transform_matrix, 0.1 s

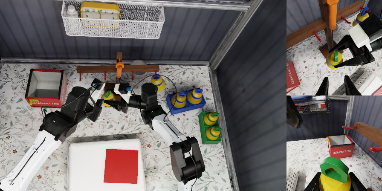R 459 1 213, 25 96 -13, 97 -25 1, 47. L 407 41 294, 63 -44 -64, -57 -82 0, 28. Camera 2 -2 1205, 42 -13 -90, -6 -99 12
right matrix: 0.020 0.968 0.251 0.459 0.133 -0.251 0.959 0.001 0.991 0.014 -0.134 0.213; gripper: 0.047
left matrix: 0.521 -0.574 0.631 0.407 -0.368 -0.819 -0.441 0.041 0.770 -0.002 -0.638 0.294; gripper: 0.028

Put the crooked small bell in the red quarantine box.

right matrix: 0.086 0.969 0.232 0.455 0.158 -0.243 0.957 0.002 0.984 -0.045 -0.174 0.200; gripper: 0.000
left matrix: 0.521 -0.573 0.632 0.407 -0.367 -0.820 -0.440 0.041 0.771 -0.002 -0.637 0.294
